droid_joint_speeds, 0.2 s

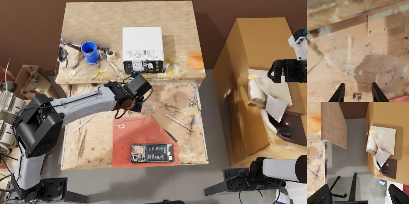R joints -13 78 98 -84 -5 -11, 277 -448 298, 44 -1 -90, -2 -100 0, 95. L joints -53 122 90 -39 -15 -34, 324 46 39, 40 -9 -91, -27 -96 -2, 43. Camera -88 9 885, 44 -5 -90, -6 -100 3

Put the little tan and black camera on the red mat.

[0.00, 0.00, 0.00, 0.00, 0.00, 0.00, 0.00, -0.08, -0.09, -0.27, 0.11, -0.06, -0.17, 0.49]
